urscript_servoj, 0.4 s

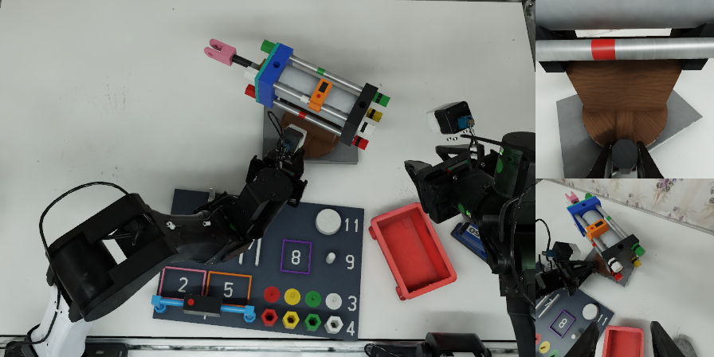R joints 1 55 62 -51 -19 -17, 269 -247 271, 69 34 -64, 44 -90 0, 44. L joints -53 122 57 40 -24 -11, 368 -76 56, 82 -42 -38, -46 -89 0, 18. Camera -23 -23 990, 34 0 -94, 1 -100 1
servoj([0.0149, 0.9629, 1.0868, -0.8870, -0.3335, -0.3007]) # right
rq_move(129) # right
servoj([-0.9239, 2.1331, 0.9913, 0.6992, -0.4145, -0.1886]) # left
rq_move(204) # left

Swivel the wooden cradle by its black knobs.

rq_move(128) # right
servoj([-1.0475, 2.2112, 1.2038, 0.4188, -0.7692, -0.4344]) # left
rq_move(255) # left
